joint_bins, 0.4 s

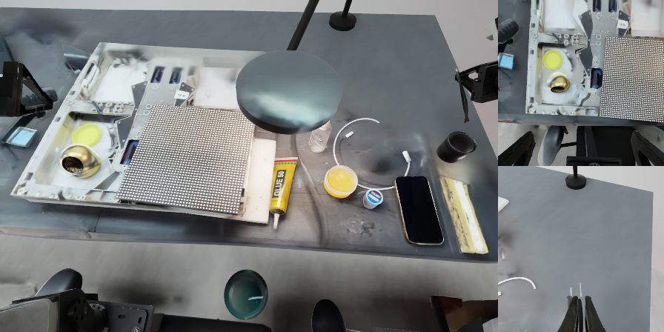R joints -18 110 84 -18 -28 -26, 517 -395 162, 75 25 -61, 33 -94 2, 9. L joints 14 77 98 -85 5 11, 271 362 303, 45 2 -89, 3 -100 -1, 93. Camera 49 9 566, 48 6 -87, 8 -100 -3

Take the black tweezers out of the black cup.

150 158 169 84 151 122 0 128 128 128 128 128 128 255
